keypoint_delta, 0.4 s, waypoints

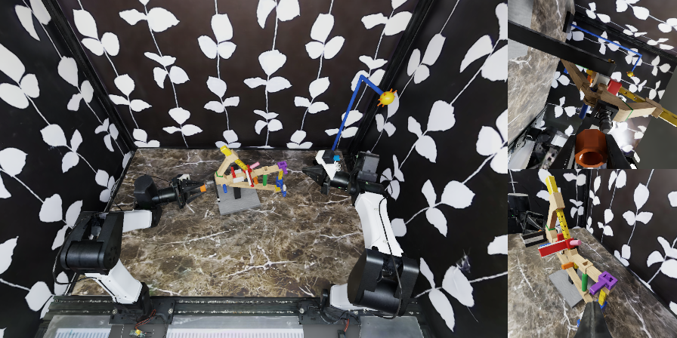R 182 595 484, -86 19 48, 46 -12 88, 0. L -185 694 479, 96 1 28, -9 -93 35, 26. Camera 892, 1 77 64, 100 -1 0

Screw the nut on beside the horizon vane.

R500500500500499500500499500 L502489504502521490498472511
